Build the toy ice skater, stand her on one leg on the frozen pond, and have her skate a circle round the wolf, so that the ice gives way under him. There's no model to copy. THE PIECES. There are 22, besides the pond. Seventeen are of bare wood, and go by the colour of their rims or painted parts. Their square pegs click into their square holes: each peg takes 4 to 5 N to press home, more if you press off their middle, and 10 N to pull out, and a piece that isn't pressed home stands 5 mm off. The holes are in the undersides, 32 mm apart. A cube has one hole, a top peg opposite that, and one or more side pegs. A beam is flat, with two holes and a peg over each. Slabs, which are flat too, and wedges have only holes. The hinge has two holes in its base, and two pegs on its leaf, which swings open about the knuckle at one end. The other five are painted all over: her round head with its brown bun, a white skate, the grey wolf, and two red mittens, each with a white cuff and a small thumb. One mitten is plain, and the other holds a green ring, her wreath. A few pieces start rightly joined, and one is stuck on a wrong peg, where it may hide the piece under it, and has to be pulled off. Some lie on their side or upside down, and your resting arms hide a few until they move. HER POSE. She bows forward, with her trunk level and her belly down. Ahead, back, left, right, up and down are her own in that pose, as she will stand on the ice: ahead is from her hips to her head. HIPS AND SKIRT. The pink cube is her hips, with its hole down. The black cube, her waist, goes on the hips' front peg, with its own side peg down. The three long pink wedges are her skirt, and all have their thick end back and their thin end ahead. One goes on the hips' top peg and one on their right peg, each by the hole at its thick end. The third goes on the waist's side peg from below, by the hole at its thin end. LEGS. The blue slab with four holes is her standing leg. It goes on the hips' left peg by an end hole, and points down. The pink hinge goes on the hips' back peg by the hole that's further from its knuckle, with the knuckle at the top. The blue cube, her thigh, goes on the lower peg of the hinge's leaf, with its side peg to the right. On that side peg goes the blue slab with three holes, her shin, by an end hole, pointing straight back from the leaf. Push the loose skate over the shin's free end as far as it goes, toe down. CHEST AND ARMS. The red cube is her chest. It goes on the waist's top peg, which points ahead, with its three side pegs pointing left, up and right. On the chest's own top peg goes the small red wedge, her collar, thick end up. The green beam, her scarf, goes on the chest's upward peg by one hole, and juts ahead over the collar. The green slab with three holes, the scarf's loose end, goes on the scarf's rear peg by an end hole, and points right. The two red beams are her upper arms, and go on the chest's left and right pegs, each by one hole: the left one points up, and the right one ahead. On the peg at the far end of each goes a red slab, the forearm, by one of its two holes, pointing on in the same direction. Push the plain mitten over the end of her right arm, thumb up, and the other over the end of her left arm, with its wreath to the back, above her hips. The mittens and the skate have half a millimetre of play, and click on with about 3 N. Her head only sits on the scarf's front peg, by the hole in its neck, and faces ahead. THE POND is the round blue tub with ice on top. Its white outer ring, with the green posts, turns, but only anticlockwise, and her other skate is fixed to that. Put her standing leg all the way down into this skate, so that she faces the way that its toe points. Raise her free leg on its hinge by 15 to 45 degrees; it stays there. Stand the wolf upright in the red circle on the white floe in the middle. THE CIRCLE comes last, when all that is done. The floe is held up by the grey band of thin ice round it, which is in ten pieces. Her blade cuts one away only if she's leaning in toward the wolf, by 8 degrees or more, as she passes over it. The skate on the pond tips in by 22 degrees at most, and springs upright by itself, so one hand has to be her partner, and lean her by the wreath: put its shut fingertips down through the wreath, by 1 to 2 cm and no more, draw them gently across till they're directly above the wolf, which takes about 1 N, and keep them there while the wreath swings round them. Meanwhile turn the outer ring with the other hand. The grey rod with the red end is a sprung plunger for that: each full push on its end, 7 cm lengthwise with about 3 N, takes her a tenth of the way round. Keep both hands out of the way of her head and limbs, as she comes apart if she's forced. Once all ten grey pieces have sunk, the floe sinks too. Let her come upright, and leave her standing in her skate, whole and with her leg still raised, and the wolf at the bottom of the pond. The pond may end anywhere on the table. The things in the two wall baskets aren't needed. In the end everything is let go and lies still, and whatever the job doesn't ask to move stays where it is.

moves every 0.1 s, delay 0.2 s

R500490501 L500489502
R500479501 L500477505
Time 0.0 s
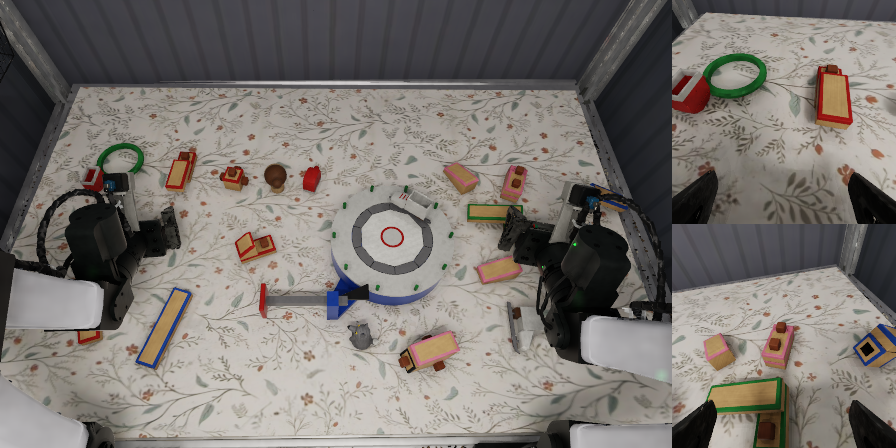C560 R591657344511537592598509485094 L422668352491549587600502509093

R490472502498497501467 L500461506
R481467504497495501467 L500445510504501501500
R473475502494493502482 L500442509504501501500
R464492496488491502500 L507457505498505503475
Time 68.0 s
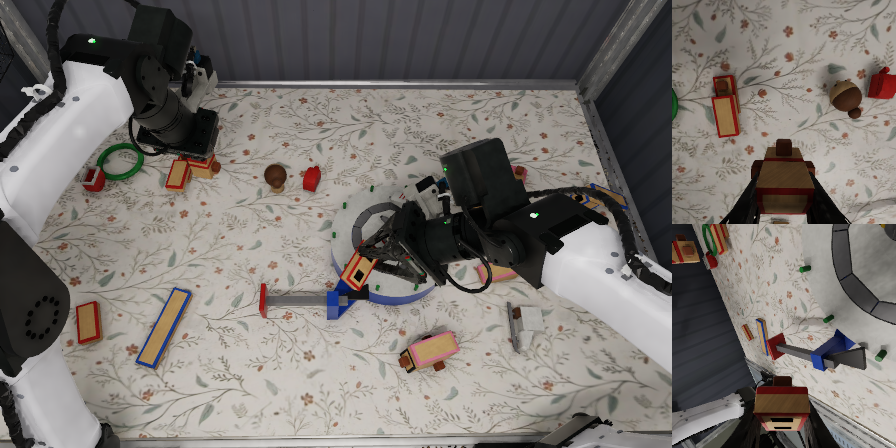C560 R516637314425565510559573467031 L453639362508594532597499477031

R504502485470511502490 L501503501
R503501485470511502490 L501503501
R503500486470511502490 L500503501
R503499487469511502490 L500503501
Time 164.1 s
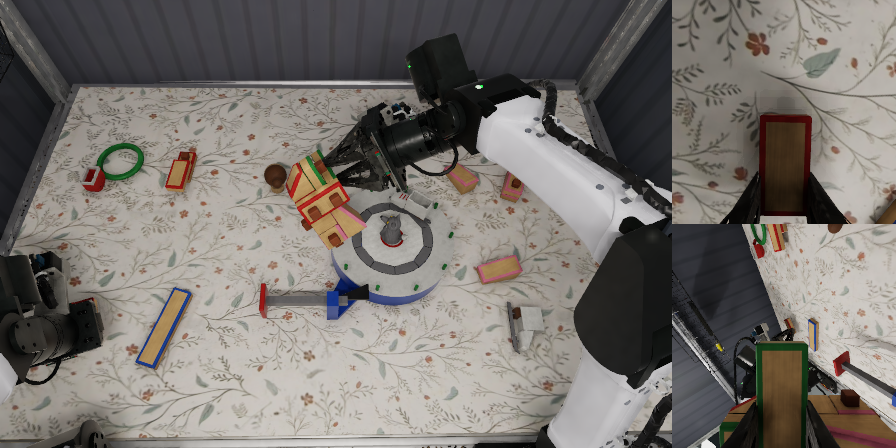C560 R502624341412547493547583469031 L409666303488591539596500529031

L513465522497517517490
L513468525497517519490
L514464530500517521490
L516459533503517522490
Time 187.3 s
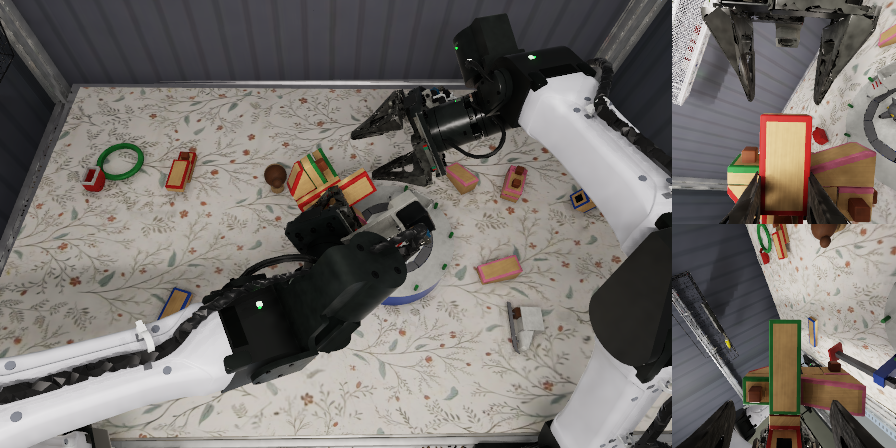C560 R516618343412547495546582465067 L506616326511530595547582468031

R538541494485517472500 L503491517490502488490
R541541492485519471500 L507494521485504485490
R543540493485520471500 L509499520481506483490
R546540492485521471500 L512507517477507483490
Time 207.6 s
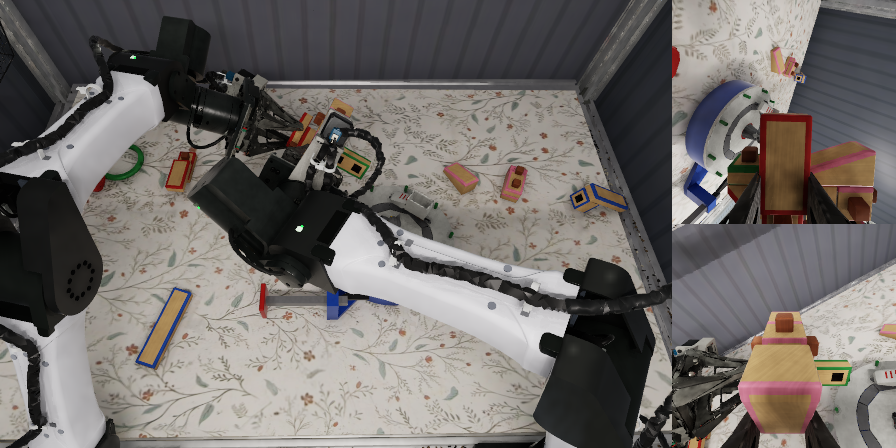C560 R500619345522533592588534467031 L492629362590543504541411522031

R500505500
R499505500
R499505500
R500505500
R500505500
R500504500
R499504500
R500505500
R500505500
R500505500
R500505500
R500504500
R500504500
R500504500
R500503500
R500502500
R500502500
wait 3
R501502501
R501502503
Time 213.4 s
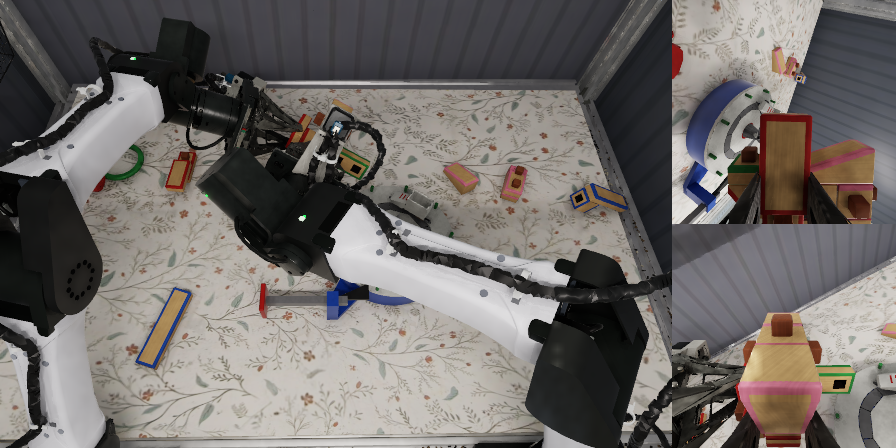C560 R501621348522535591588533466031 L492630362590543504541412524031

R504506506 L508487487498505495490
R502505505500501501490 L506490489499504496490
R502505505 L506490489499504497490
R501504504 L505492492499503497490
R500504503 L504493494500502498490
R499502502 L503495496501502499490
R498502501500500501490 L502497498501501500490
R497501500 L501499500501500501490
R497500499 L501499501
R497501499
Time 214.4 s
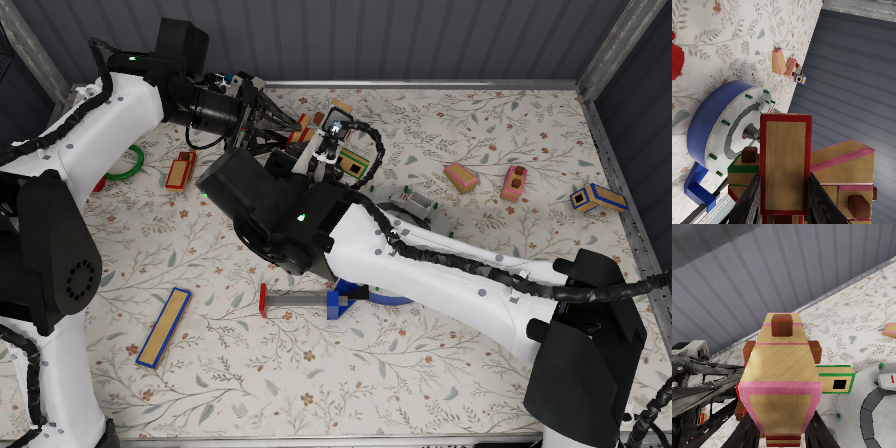C560 R500621349522535591588533466031 L491630362590543504541412524031

R497500499
R497500499 L502499500
R498500499 L502498500
R498500499 L502499500
R498500499 L502499500
R498500499 L502499500
R498500499 L502498500
R498500499 L502499500
R498500499 L502498500
R498500499 L502499500
R498500499 L502498500
R498500499 L502498500
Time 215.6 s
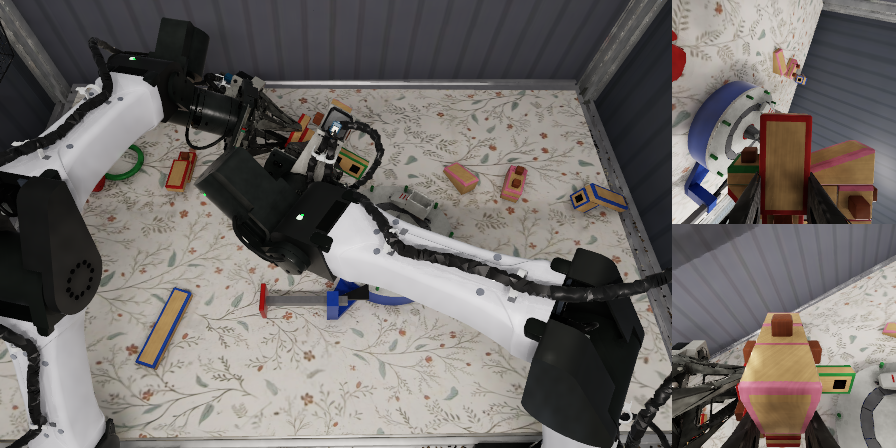C560 R500621349522535591588533466031 L491630362590543504541412524031

L502498500
L502498500
L502498500
L502498500
L502498500
L501498500
L502498500
L501499500
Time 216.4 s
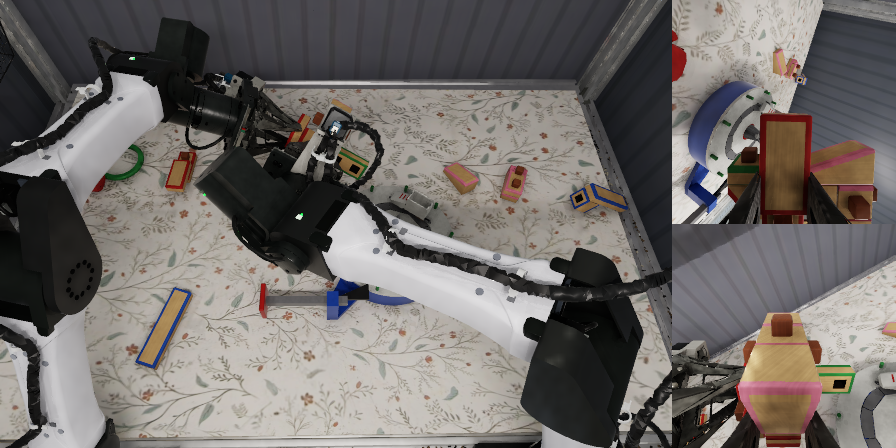C560 R500621349522535591588533466031 L491630362590543505541412524031

L502499500
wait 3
R503503503 L505493493500503497490
R507506505500501499490 L507489488498504495490
R508508506 L509485484497506494490
R509510506500502499490 L510483481496507493490
R509509506 L511482480496507492490
R510510507498502498490 L512480477495507491490
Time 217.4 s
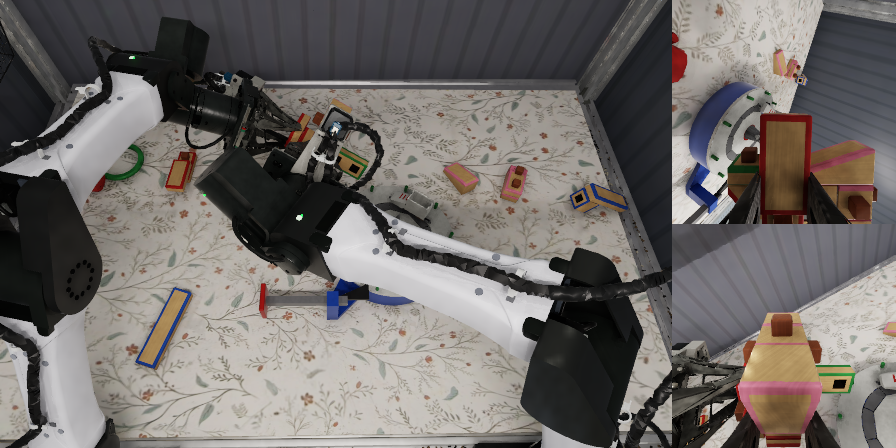C560 R500621349522535591587534466031 L491630363590544505542412523031

R512511507498502498490 L513478475494508490490
R513511508498502498490 L513477473493508489490
R514512509498502497490 L514475471493509488490
R515513510497502497490 L515473468492510487490
R516514511497502497490 L516472467491510487490
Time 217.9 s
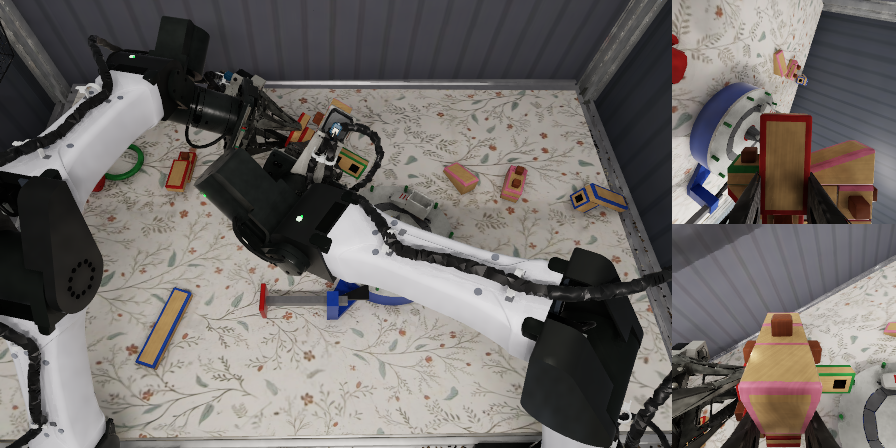C560 R500621349523534591587534466031 L491630363590544505542412522031

R516514510497502497490 L516472467491510487490
R516514510497502497490 L516471467492510487490
R516514510496502497490 L516471467492510487490
R516514510496502497490 L515471467491510487490
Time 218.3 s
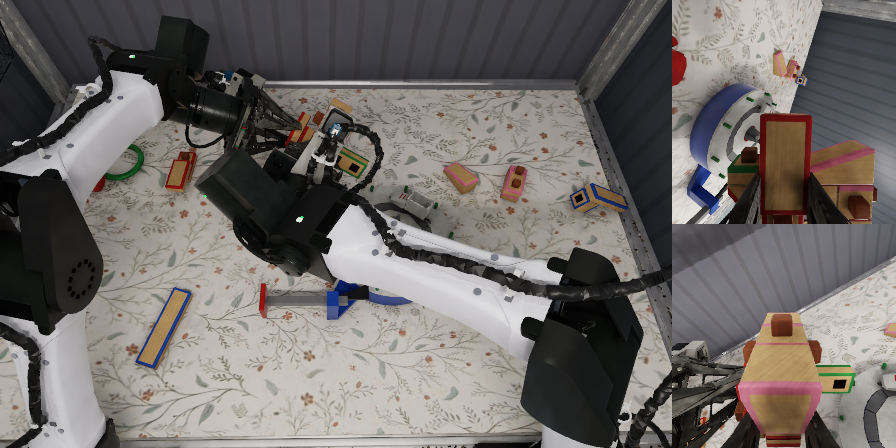C560 R500621349523534591587534466031 L491630363590544505542412522031

R515514510496502497490 L515472467491510487490
R516514510496502497490 L516472467491510487490
R516514510496502497490 L516472467491510487490
R516514510496502497490 L516471467492510487490
R515514510496502497490 L515471467491510487490
R515514510496502497490 L515471467491510487490
R523510511498503496490 L512475470491509488490
R531507511500504494490 L508479472491507489490
R531508511501502495490 L508478472491507489490
R531508512500501494490 L508478472491507489490
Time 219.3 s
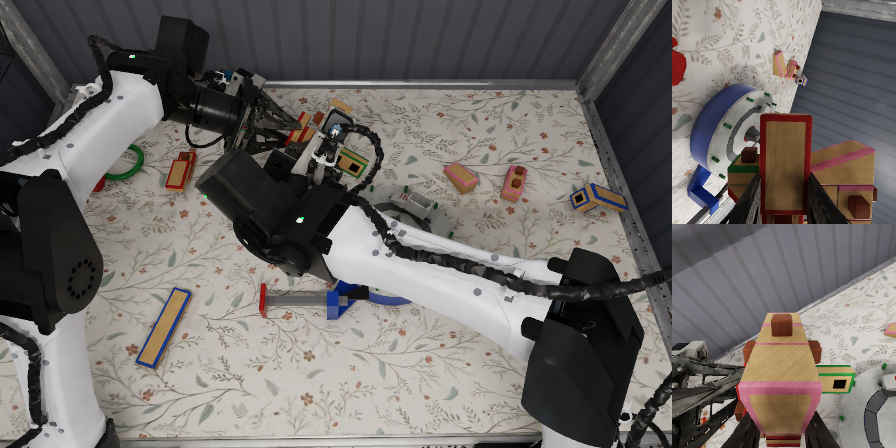C560 R500621349522533592587535466031 L491630363590544505542412522031

R529507513499501494490 L507479472491507489490
R527507514498503494490 L506478473491507489490
R526507514498504494490 L506479473490507489490
R526508514497504494490 L506479473490507490490
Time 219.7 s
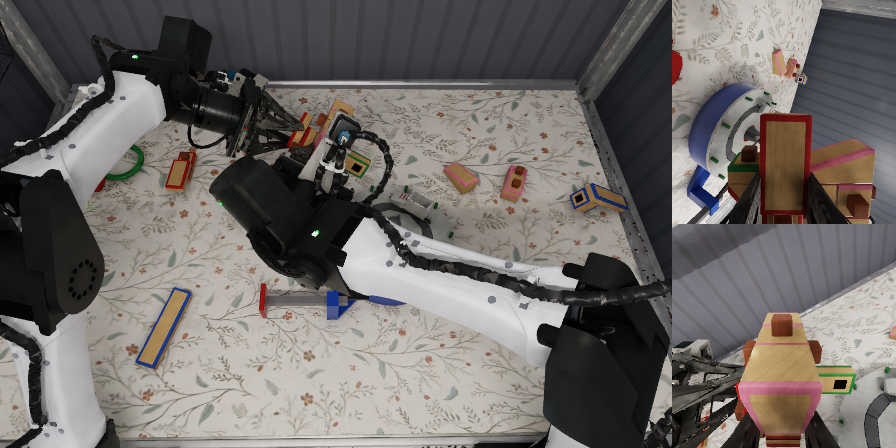C560 R502622349519530593588536470031 L492630363590544505542412521031

R527508514497504494490 L506479473490507490490
R527508515497504494490 L506479472490507489490
R520506511497504495490 L504483477492505492490
R514505509497504496490 L503487482493504493490
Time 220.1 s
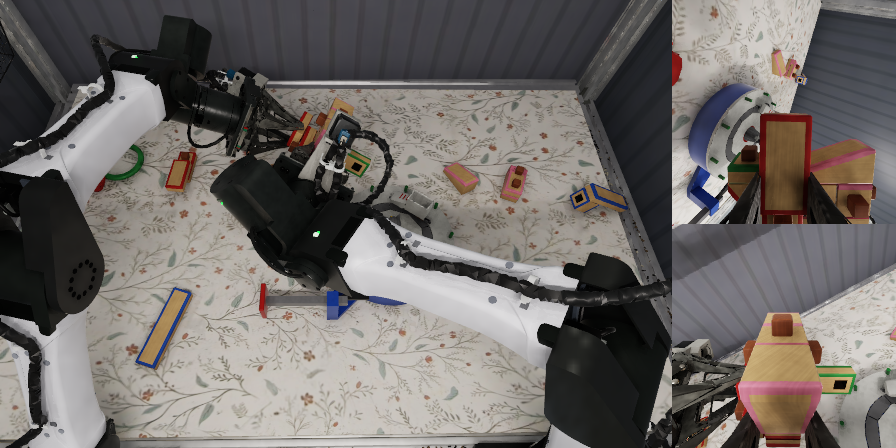C560 R501622349519530593588536470031 L492630363590544505542411521031

R510504507497504497490 L503490485494503494490
R507503506497504497490 L502492487495503495490
R507503505497503498490 L502493487495503496490
R506503503498503498490 L502494489496502497490
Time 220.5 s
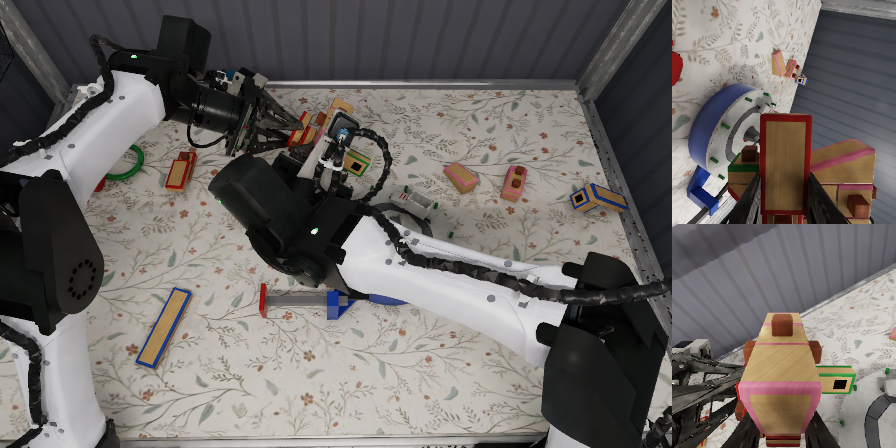C560 R501621349520531593588535469031 L492630363590544505542412521031

R504503502498502498490 L502496491496502497490
R502502501498502498490 L501497493497501498490
R499502499 L501499495498500499490
R497501498 L500500497
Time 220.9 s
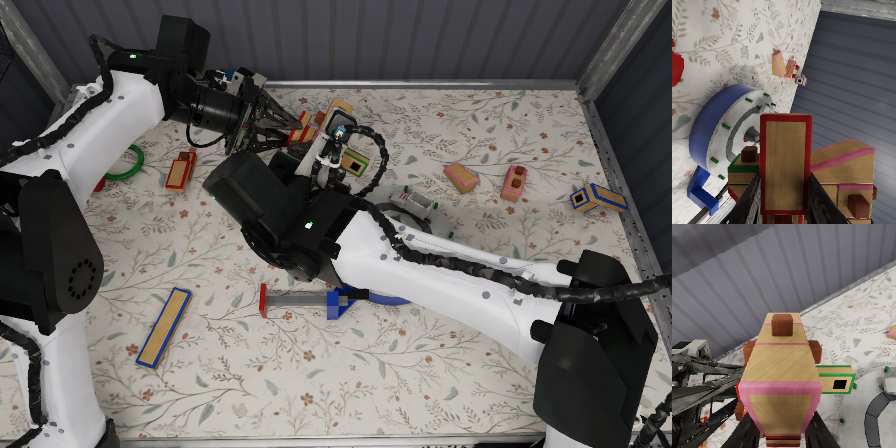C560 R501621349521532592588535468031 L492630363590544505542412521031

R498501498 L500500497
R499501499 L500500497
L501500496
L501500496
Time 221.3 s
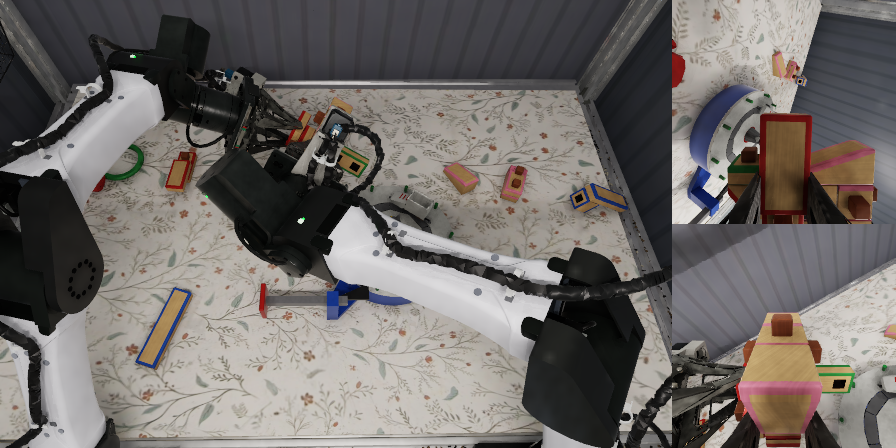C560 R501621349523533592587534466031 L492630363590544505542412521031

L501500496
L501500496
L501500496
L501500496
L500500497
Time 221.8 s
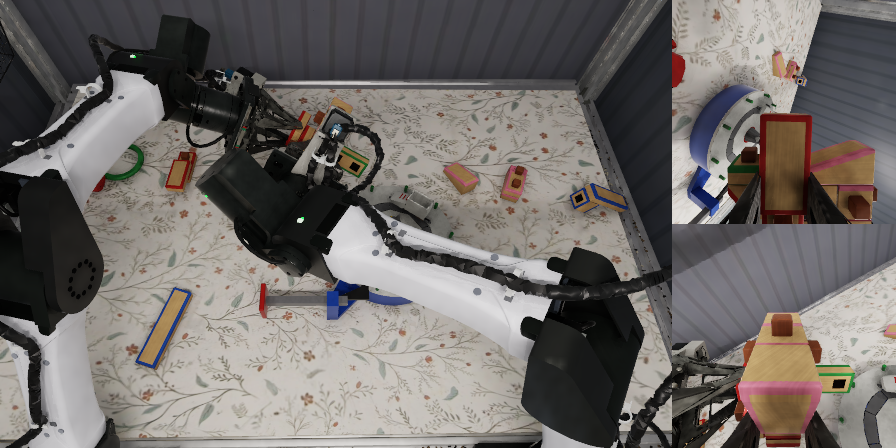C560 R501621349523533592587534466031 L492630363590544505542412521031

L500500497
L500500497
L501500497
L501500497
L501500497
L500500497
L500500497
L500500497
L500499497
L500499498
L500499498
L500499498
L500499498
L500499498
L500499498
L500499498
R504503503500501500490 L504492490498503497490
R507505505499501500490 L507487484496504495490
R509507506 L509483480495506493490
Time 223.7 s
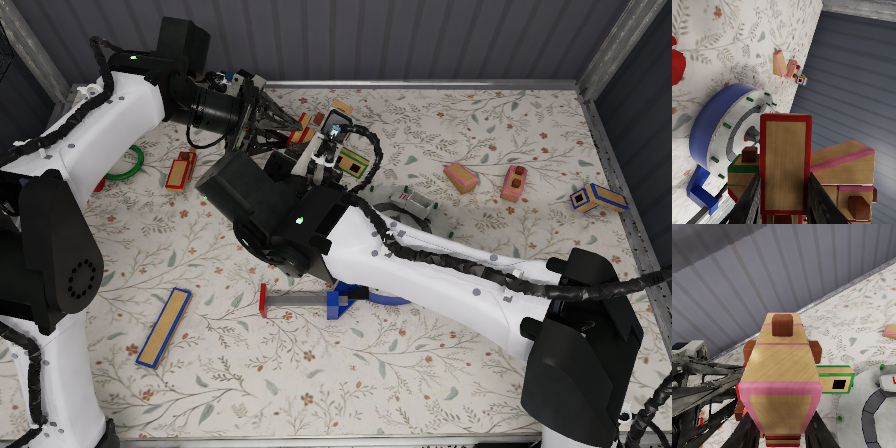C560 R500622349523533591588533466031 L492630363590543505541412522031

R511509508498502500490 L511480476494507491490
R511508508 L511479476494507492490
R513509509 L512476473493508490490
R514509510498503500490 L513474471493509489490
R515510511498503500490 L514471470493509489490
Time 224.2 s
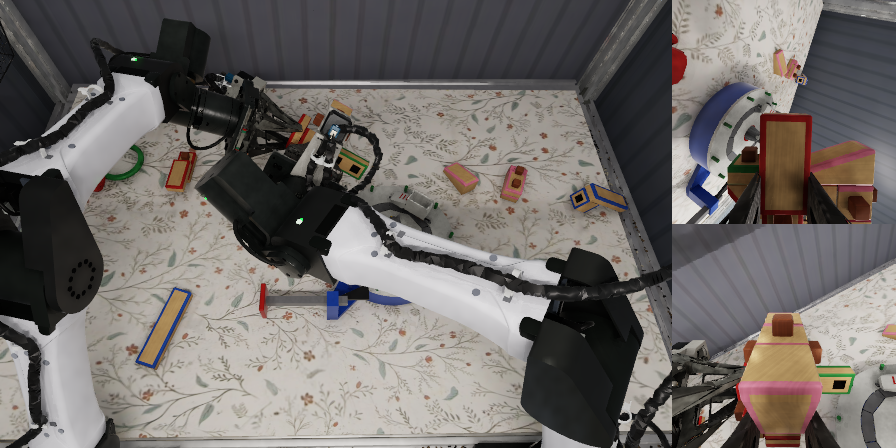C560 R500622349523534591588532466031 L491631363590543505541412523031

R517511512498503500490 L515469468493510488490
R518512513498503499490 L516467466492511487490
R519513513497503499490 L517465464491511486490
R519513514497504499490 L517465463491511486490
R519513514497504499490 L517465463491511486490
R519513514497504499490 L517465463491511486490
R519512514497504499490 L517465463491511486490
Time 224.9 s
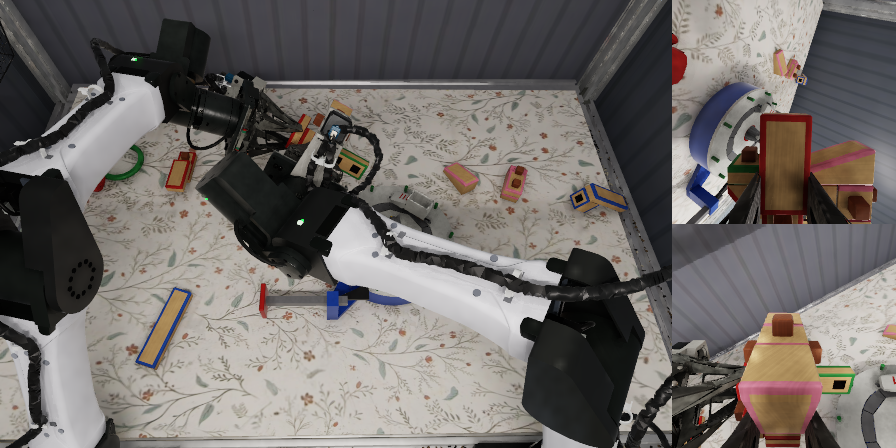C560 R500622349523534591588532466031 L491631363590543504541412523031

R519512514497504499490 L517464464491511486490
R519512514497504499490 L517464464491511486490
R519512514497504499490 L517464464491511486490
R519512514497504499490 L517464464491511486490
R519512514497504499490 L517464464491511486490
R519512514497504499490 L517464464491511486490
R519512514497504499490 L517464464491511486490
R530505515500506498490 L511471467491509488490
R542499517502509496490 L505478470490507491490
R542499517502507497490 L506477470490507491490
R542498517502506498490 L507476471491507490490
R542498517502506498490 L507475472491507490490
R541499517503507497490 L506475472492507490490
